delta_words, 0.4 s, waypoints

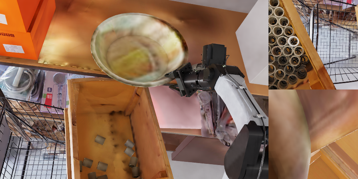R 241 672 492, -50 76 41, 50 64 -58, 46. L -358 530 235, -1 90 43, 100 -2 6, 92. Camera 720, 14 83 54, 99 -16 0

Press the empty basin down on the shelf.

R right 39 up 81 near 37 tipaway 3 ccw 1 L right 0 tipaway 0
